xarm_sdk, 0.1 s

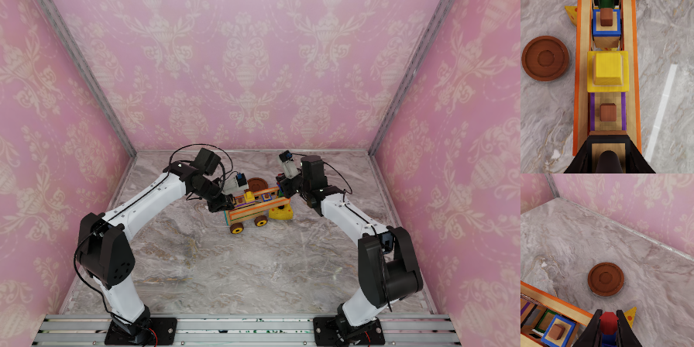R 438 -120 187, 67 54 -51, 62 -78 0, 14. L 351 54 158, 16 -47 -87, -95 -32 0, 31. Camera -114 -57 872, 64 1 -77, 0 -100 -1
right.set_servo_cartesian([438.4, -119.7, 187.0, -179.7, -59.6, 38.2])
right.set_gripper_position(130)
left.set_servo_cartesian([350.8, 54.3, 158.2, -179.9, -29.7, -71.5])
left.set_gripper_position(285)

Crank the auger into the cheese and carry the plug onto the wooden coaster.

right.set_servo_cartesian([438.1, -120.5, 188.3, -179.3, -59.4, 37.4])
right.set_gripper_position(0)
left.set_servo_cartesian([348.0, 58.3, 153.3, -180.3, -28.9, -71.8])
left.set_gripper_position(227)
